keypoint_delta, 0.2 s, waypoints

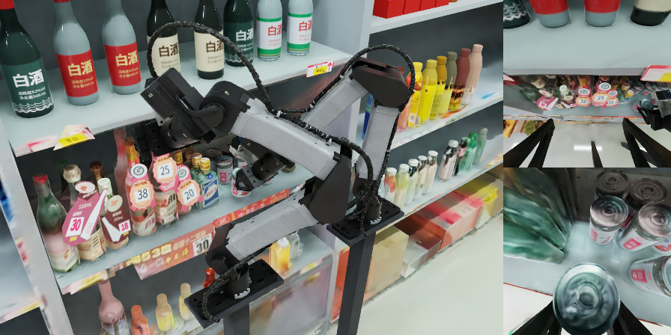R -23 715 1045, -51 74 44, 67 1 74, 52. L -194 452 818, -51 54 67, 80 1 60, 93. Camera 777, 0 54 84, 100 0 0

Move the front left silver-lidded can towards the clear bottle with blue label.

R505498501505492519491493496
